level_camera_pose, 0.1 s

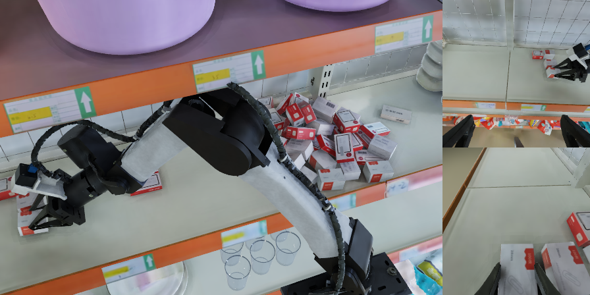R -354 703 470, -84 47 -26, -30 0 96, 35. L -447 498 218, -28 53 80, 94 -4 35, 93. Camera 737, 0 73 68, 100 0 0
R411676368416547474470500596035 L388625305472553580594496535093

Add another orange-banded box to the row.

R411677368417550474470500596023
